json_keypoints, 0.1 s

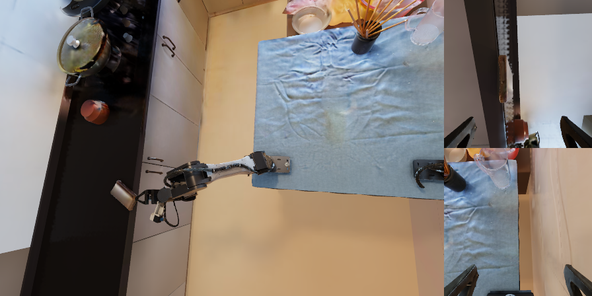R 269 -355 255, 48 0 -88, -2 -100 -1, 93. L -193 863 31, -19 98 2, 3 -1 100, 92. Camera -100 197 868, 17 33 -93, 7 -95 -32
{"right": {"points": [211.9, -354.1, 360.2, 270.4, -298.0, 255.2, 268.4, -411.2, 254.6]}, "left": {"points": [-170.9, 745.4, 29.0, -191.7, 862.6, 87.0, -195.2, 863.8, -25.1]}}

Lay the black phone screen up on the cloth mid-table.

{"right": {"points": [211.8, -354.1, 360.3, 270.3, -297.9, 255.3, 268.4, -411.1, 254.6]}, "left": {"points": [-175.0, 769.8, 19.6, -196.9, 888.0, 75.5, -196.1, 887.8, -37.0]}}
